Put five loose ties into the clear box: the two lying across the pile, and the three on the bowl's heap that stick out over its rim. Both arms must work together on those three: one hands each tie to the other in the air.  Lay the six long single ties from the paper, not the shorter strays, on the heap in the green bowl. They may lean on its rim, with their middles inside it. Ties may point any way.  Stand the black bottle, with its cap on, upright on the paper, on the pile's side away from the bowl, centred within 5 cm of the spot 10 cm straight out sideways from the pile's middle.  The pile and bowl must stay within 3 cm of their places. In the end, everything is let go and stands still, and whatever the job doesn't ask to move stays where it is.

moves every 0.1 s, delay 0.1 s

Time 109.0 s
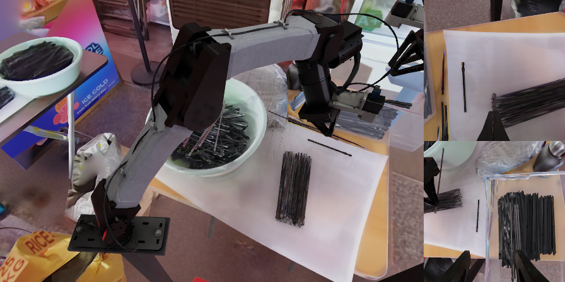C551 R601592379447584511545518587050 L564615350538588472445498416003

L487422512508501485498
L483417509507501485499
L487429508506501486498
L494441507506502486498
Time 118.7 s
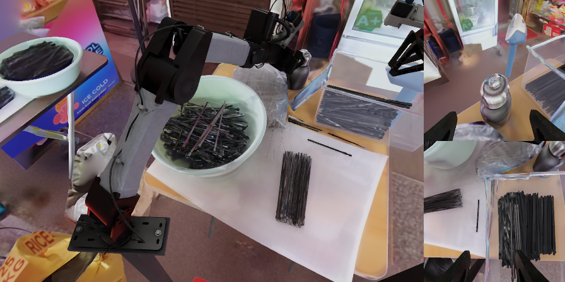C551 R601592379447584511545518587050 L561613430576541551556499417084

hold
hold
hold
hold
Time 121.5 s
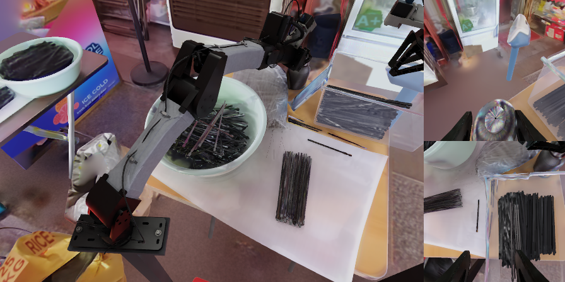C551 R601592379447584511545518587050 L572618437575540552557499418050

L503482496
L504466492
L506450489
L505435485504501497490
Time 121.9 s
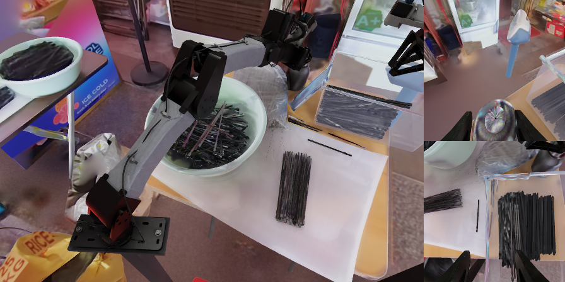C551 R601592379447584511545518587050 L572618436574544551557498418050

L503420483506501495490
L502421487507501494490
L501422492508500492490
L501422498510500490490
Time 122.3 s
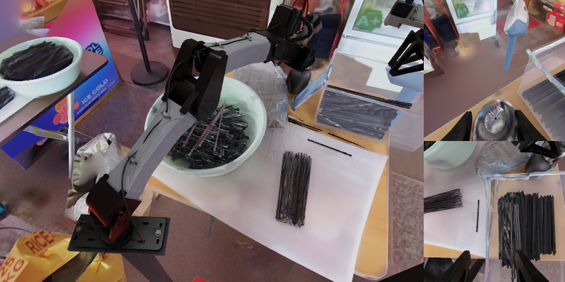C551 R601592379447584511545518587050 L573618431571552548557497418050

L499422500510500490490
L498422501510500490490
L499422501510500490490
L499424501510500490490
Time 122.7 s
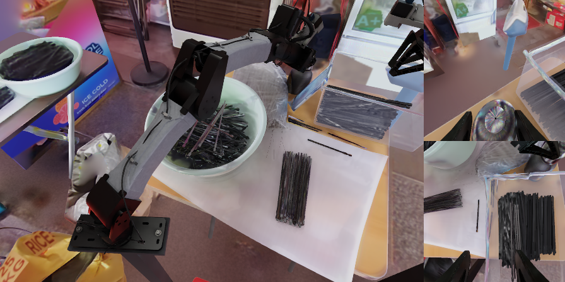C551 R601592379447584511545518587050 L573616431571551548557497418050

L496420495509500491490
L493424489507500494490
L494448490504500496490
L497475493
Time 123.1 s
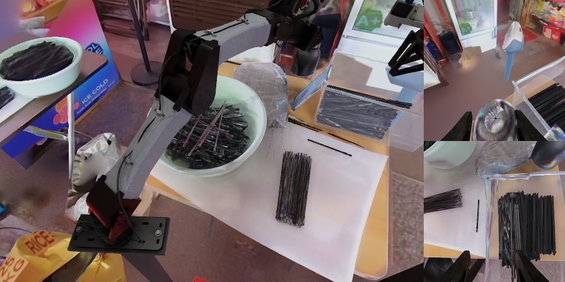C551 R601592379447584511545518587050 L572595430575542552557500418050

L500499497
L501512498
L501512498
L501512498
L501512498
L501512498
L501512498
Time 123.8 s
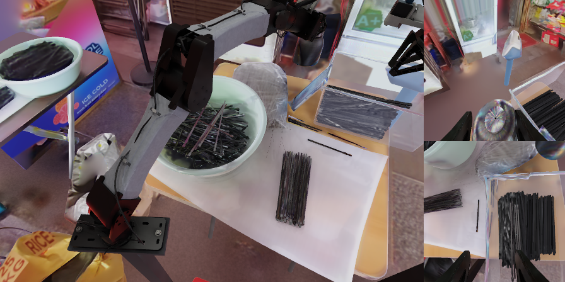C551 R601592379447584511545518587050 L572589429576539552557500418050

L500510499
L500507500
L500503501
L499503501
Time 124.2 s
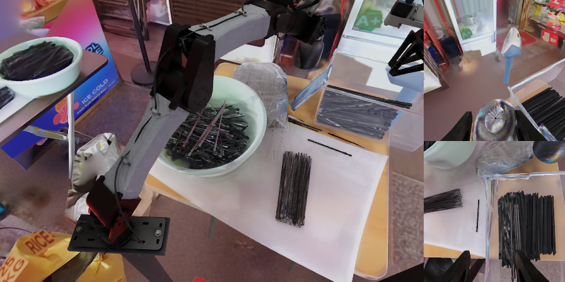C551 R601592379447584511545518587050 L572591428575541552557500418050

L500503501
L500503501
L500502501
L500502501
L500502501
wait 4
L492490493
L485478486
L475464475
L470439467503500497490
L477433474506500495490
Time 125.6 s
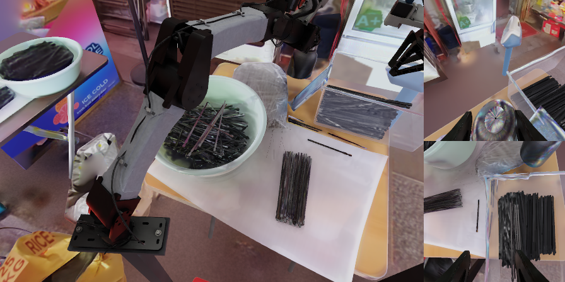C551 R601592379447584511545518587050 L568596424573548549557498418050

L479435474506500494490
L479452471504500496490
L477472465
L478478462
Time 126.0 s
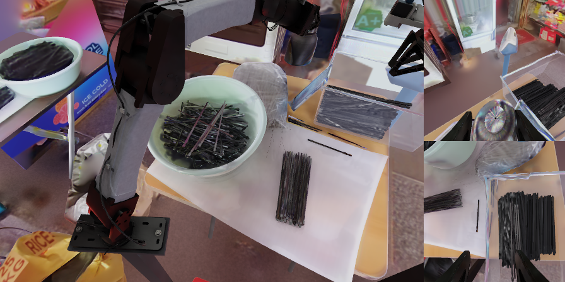C551 R601592379447584511545518587050 L561579416574543551557499418050

L480479459502500498490
L481477457503500497490
L484478455503500496490
L486482455502500497490
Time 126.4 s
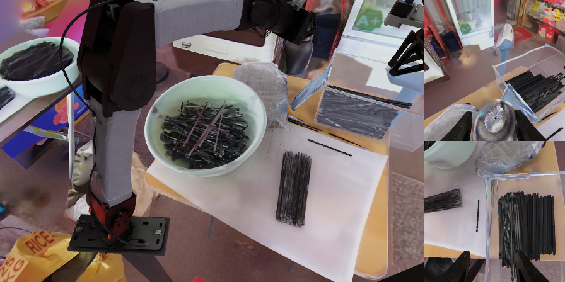C551 R601592379447584511545518587050 L555578403574544551557499418050

L491489455502500497490
L495494456
L499499457
L502501458
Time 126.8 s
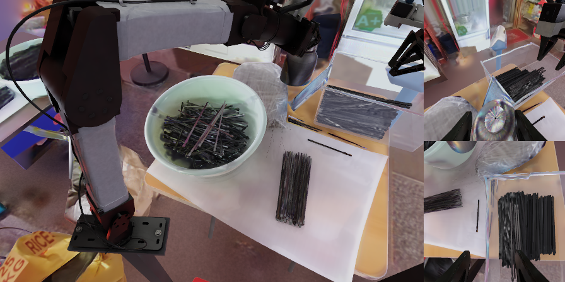C551 R601592379447584511545518587050 L553576390576542550555499417050

L505502460501497498490
L506502461501497498490
L507503463501497498490
L507505465501496498490
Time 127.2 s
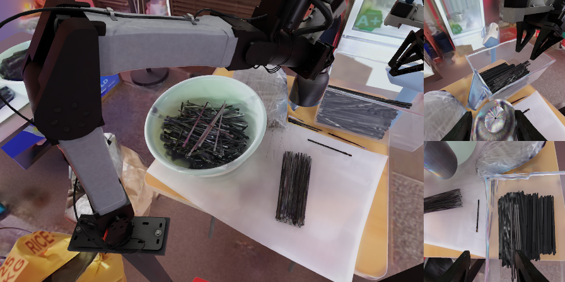C551 R601592379447584511545518587050 L557580373576543548554499416050

L507506467501496498490
L507508467500496498490
L507510468501496498490
L507511469501496498490
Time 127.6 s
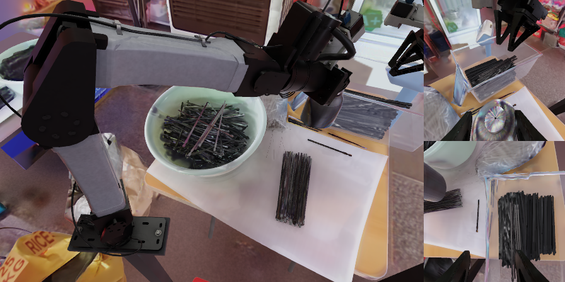C551 R601592379447584511545518587050 L562584360576543548553499416050

L507515471501495499490
L508520472500495499490
L509526474500495500490
L510534475500495502490
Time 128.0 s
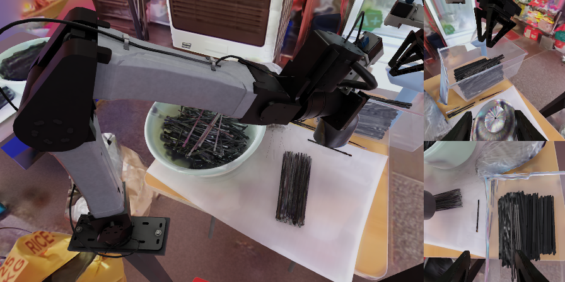C551 R601592379447584511545518587050 L567586348578540549553498416050

L510543477499496503490
L509547478499496504490
L509547478500496504490
L509545478500496504490
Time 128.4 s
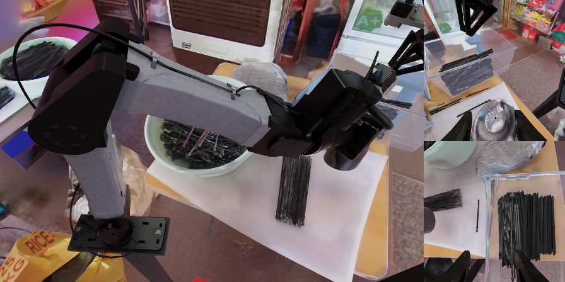C551 R601592379447584511545518587050 L572595338578539549554498416050

L509545478500496503490
L508546480500496503490
L504549486500495503490
L500551492501496504490
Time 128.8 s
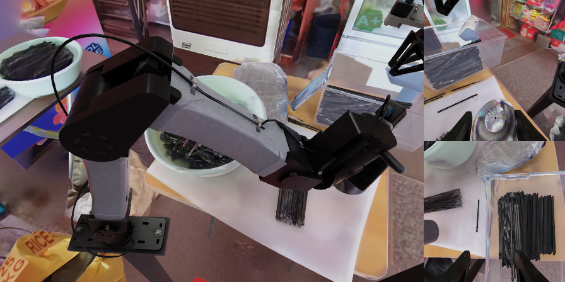C551 R601592379447584511545518587050 L577605329578539548554497416050

L496546499501496504490
L494540503501496505490
L494528504501496504490
L494519503501497503490
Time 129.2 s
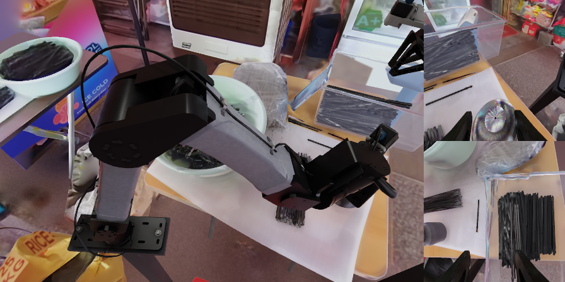C551 R601592379447584511545518587050 L578615328577540549555498416050

L494514502501498502490
L494514502501498502490
L494515502501498503490
L494515502501498503490
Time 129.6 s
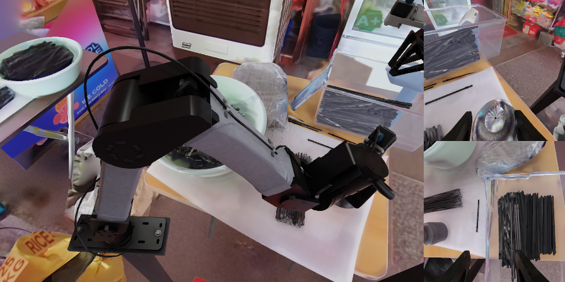C551 R601592379447584511545518587050 L578616328577540550555497417050

L495513501501498503490
L497509500
L498507500
L498507500
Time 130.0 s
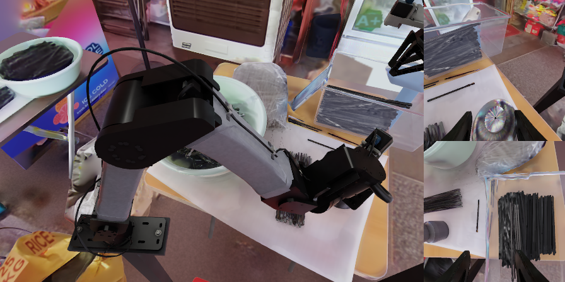C551 R601592379447584511545518587050 L577617328576540552557499418050

L499506500500500502535
L499505500500500502535
L499504500500500502527
L499504500
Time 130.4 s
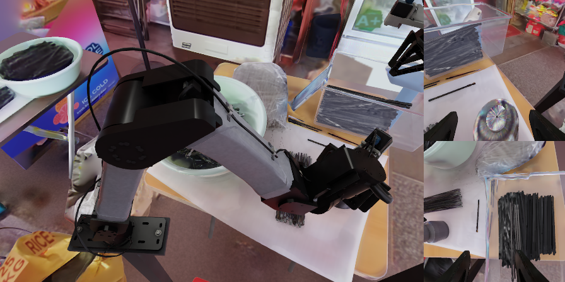C551 R601592379447584511545518587050 L577617328575540552557499418083

L494490496
L489477493
L481457499499499500500
L476435508499496495500
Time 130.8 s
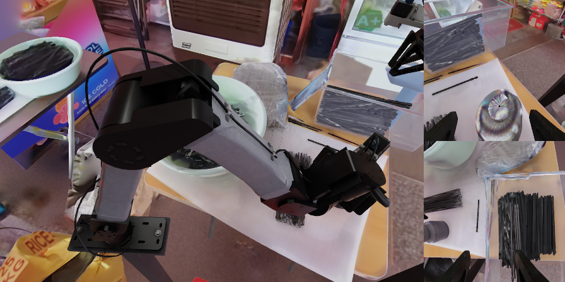C551 R601592379447584511545518587050 L574619328572545553558503418084

L472430523500492493500
L469439535500489494500
L467449544500487496500
L466451549500486496500
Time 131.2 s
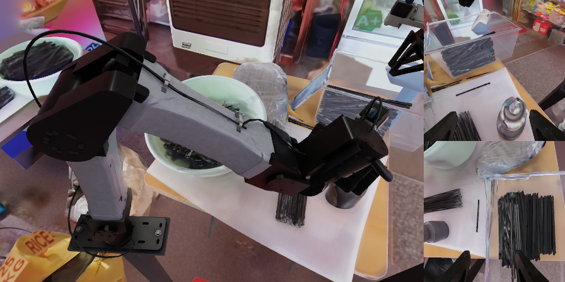C551 R601592379447584511545518587050 L565602332569544557563502422084

L467446547500486495500
L468441546500487494500
L471438543501487492500
L472439542501488492500
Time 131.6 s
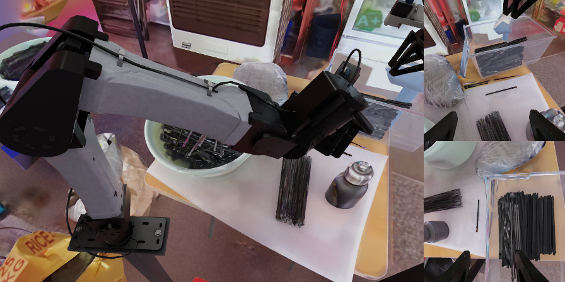C551 R601592379447584511545518587050 L554594347558546567574504433084

L473446538501489493500
L474451535501490493500
L474456534502490494500
L473458534502490494500
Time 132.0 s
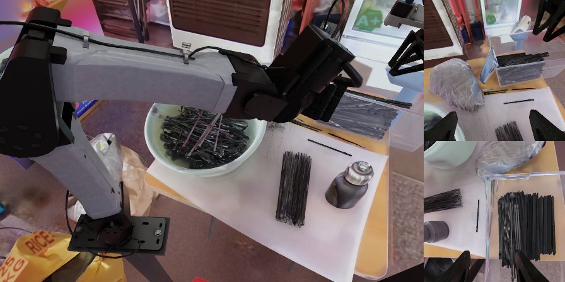C551 R601592379447584511545518587050 L547584359550545574582503442084

L472461535502490494500
L471463535502491494500
L479467523502494495500
L480471520502495495500
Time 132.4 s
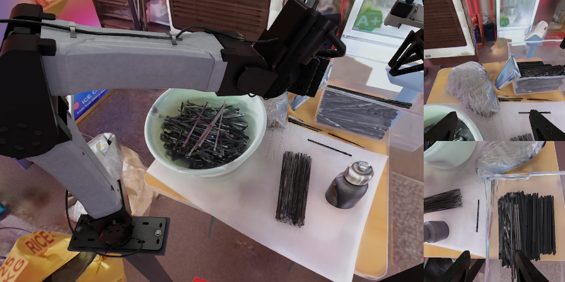C551 R601592379447584511545518587050 L539580370542544579588502452084

L482473519502496495500
L479474522502496495500
L484475515502498495500
L488476511502500496500
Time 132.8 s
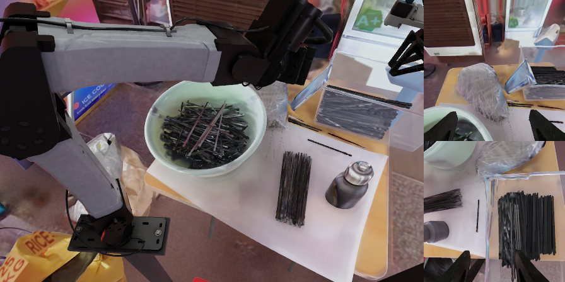C551 R601592379447584511545518587050 L534579376536544582591502459084

L490479509502500496500
L490480510502500496500
L491481509502501496500
L491482508501501497500
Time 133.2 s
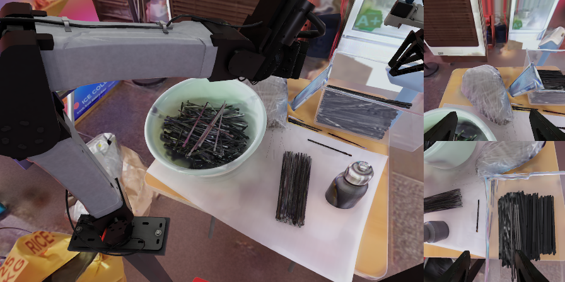C551 R601592379447584511545518587050 L532578379534543583592501461084

L491484507501501498500
L491484507501501498500
L492485507501501498500
L494485504501502498500
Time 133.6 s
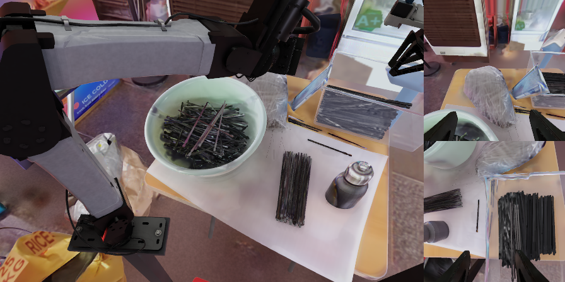C551 R601592379447584511545518587050 L530578382533543584593501464084

L496485502502503498500
L497485501502503498500
L496485501501503498500
L495487500501503499500
